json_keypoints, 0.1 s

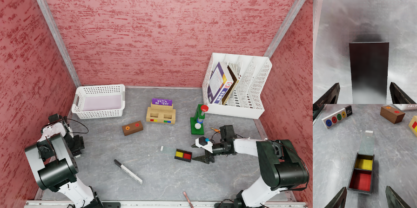R 255 -140 50, 8 86 -50, 100 -9 1, 64. L 260 466 37, 7 5 -100, 41 -91 -2, 77. Camera -128 71 884, 64 -2 -77, 0 -100 2
{"right": {"points": [245.4, -243.2, 109.7, 212.8, -136.3, 49.2, 296.8, -143.5, 49.9]}, "left": {"points": [251.2, 460.0, 156.9, 279.4, 421.5, 36.5, 239.9, 510.5, 38.1]}}

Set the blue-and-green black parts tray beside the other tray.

{"right": {"points": [245.4, -243.2, 109.7, 212.6, -136.3, 49.2, 296.9, -143.5, 49.8]}, "left": {"points": [253.3, 457.3, 150.9, 282.8, 416.9, 31.2, 240.5, 505.8, 31.3]}}
